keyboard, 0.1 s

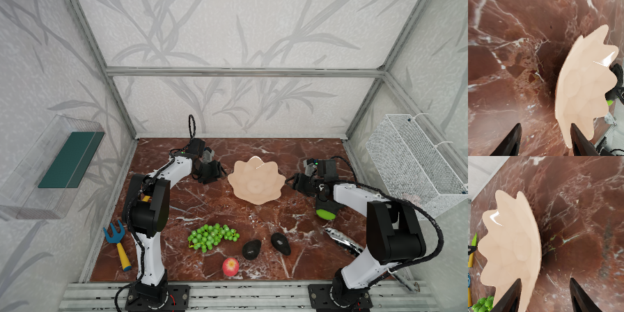R 253 810 522, -52 69 51, 79 61 -3, 52. L -46 803 553, 60 76 25, 79 -61 0, 53. Camera 893, 1 77 64, 100 -1 0

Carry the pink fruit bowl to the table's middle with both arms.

R> a1 x1 L> a1 x1
